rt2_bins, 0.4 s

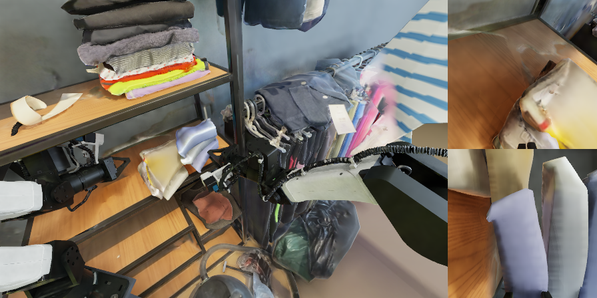R 381 191 83, 39 92 -8, 5 7 100, 19. L 308 460 101, 90 -18 -39, -4 -94 35, 2. Camera -4 25 477, 71 23 -67, 21 -97 -11

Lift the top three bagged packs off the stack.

0 135 120 101 128 128 123 255 128 128 128 128 128 128 252
